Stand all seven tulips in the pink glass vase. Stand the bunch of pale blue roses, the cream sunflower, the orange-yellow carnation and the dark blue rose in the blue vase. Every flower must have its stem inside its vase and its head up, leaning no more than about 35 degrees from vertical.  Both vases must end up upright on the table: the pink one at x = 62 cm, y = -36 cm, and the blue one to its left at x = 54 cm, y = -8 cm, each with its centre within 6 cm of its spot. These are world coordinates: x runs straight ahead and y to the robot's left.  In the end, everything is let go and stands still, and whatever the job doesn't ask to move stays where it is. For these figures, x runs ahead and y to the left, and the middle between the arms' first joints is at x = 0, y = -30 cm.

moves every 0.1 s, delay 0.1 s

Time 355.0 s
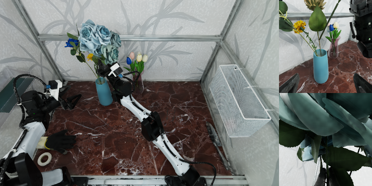C550 R450599389463410522569489571003 L413647375565509575576498435095

R483530524491500491499
R484529523492500492499
R489520517494500494499
R494513510496500496499
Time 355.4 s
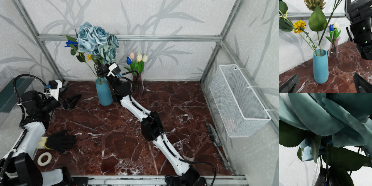C550 R446606394458414528569490572003 L413647375565509575576498435095

R498504504
R502495497
R508481490504500503499
R510479488505500504499
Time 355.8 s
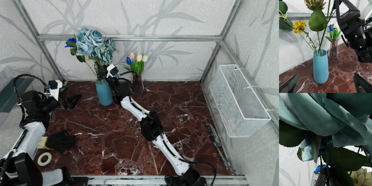C550 R443613398453418534568490572003 L413647375565509575576498435095

R509479489505500504499
R509481490504500504499
R507482491504500503499
R504491496
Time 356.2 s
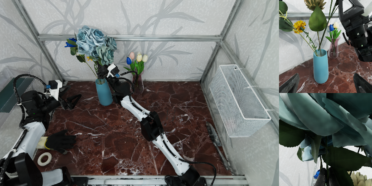C550 R445608395456416530569490572003 L413647375565509575576498435095

R501497499
R499502502
R498504503
R498504503
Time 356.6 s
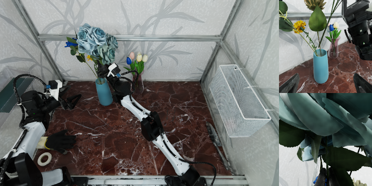C550 R446607394457414528569489572003 L413647375565509575576498435095

R497506503
R497509503498501499499
R497517503497502499499
R496525504496503499499
R496532503496503500499
R497535502497503500499
